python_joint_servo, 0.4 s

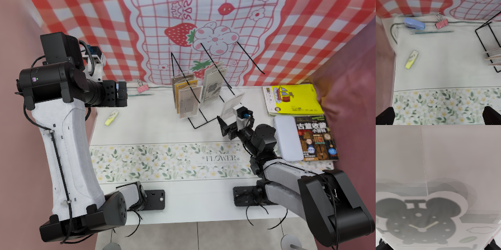R joints 12 70 3 54 -14 -7, 300 -124 128, 88 43 -21, 45 -89 6, 84. L joints 12 77 98 -85 7 11, 275 268 314, 45 -2 -89, -2 -100 1, 95. Camera -30 55 799, 39 -3 -92, -4 -100 1
right.servo_j([0.211, 1.213, 0.059, 0.939, -0.240, -0.123])
right.gripper.move(0.084)
left.servo_j([0.211, 1.352, 1.712, -1.478, 0.121, 0.195])
left.gripper.move(0.095)

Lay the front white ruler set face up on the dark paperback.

right.servo_j([0.057, 0.985, 0.157, 0.429, -0.337, -0.158])
right.gripper.move(0.078)
